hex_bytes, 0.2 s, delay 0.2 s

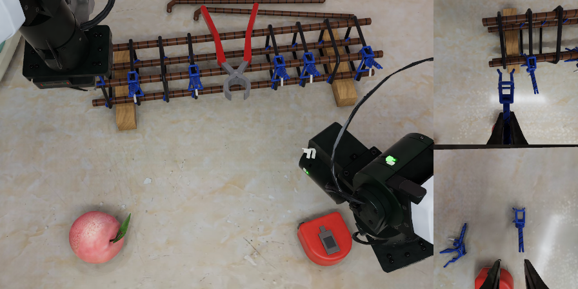R 236 623 198, 40 90 17, 32 4 -94, 29. L -180 543 384, 2 98 19, 100 -3 3, 7. Camera 710, -1 88 47, 100 1 0

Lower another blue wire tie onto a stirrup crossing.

8078057FF7FA805808AFC81981D8138108027BBFFF
